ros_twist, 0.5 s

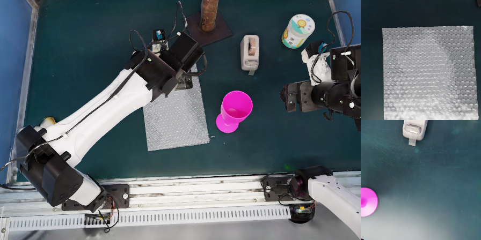R 233 -268 219, 48 8 -87, 16 -99 0, 95. L 309 83 177, 48 5 -87, 8 -100 -1, 95. Camera -23 49 831, 30 -1 -95, -4 -100 0

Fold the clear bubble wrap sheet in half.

right_twist: {linear: {x: 0.000, y: 0.000, z: 0.000}, angular: {x: 0.00, y: 0.00, z: 0.00}}
right_gripper: {position: 0.095}
left_twist: {linear: {x: 0.000, y: 0.001, z: -0.001}, angular: {x: 0.00, y: 0.00, z: 0.00}}
left_gripper: {position: 0.095}
